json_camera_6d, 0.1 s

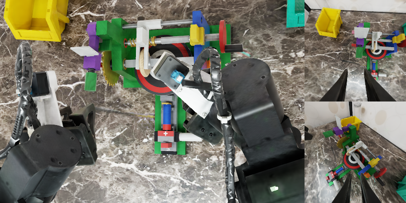R 57 -30 528, -44 -43 79, 57 -81 -13, 22. L -118 18 557, 19 -55 81, 96 -8 -28, 38. Camera 692, -32 -7 -95
{"right": {"position": [0.057, -0.030, 0.528], "rotation": [-0.698, -0.387, -0.603, 0.566, -0.814, -0.132], "gripper": 0.022}, "left": {"position": [-0.118, 0.018, 0.557], "rotation": [-0.219, -0.830, -0.514, 0.957, -0.080, -0.278], "gripper": 0.038}}

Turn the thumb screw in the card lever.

{"right": {"position": [0.056, -0.028, 0.528], "rotation": [-0.700, -0.384, -0.602, 0.559, -0.819, -0.128], "gripper": 0.022}, "left": {"position": [-0.123, 0.011, 0.550], "rotation": [-0.431, -0.693, -0.578, 0.888, -0.210, -0.410], "gripper": 0.038}}
